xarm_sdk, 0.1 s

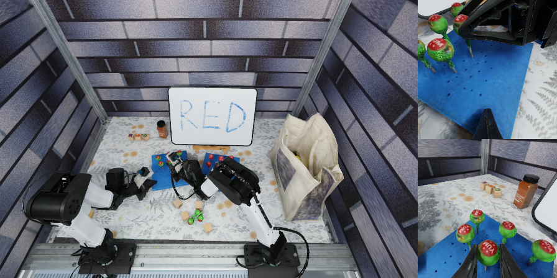R 372 110 77, 65 73 -20, 75 -65 7, 26. L 292 181 30, 54 -68 -50, -80 -60 -5, 0. Camera -142 -76 873, 64 0 -77, 0 -100 0
right.set_servo_cartesian([372.2, 109.8, 77.4, 160.2, -77.5, 68.4])
right.set_gripper_position(237)
left.set_servo_cartesian([292.5, 181.2, 30.3, -174.8, -60.0, -57.3])
left.set_gripper_position(0)

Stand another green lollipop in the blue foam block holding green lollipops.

right.set_servo_cartesian([372.4, 109.9, 69.3, 161.0, -77.1, 67.4])
right.set_gripper_position(0)
left.set_servo_cartesian([282.8, 182.9, 18.8, -179.9, -57.5, -52.4])
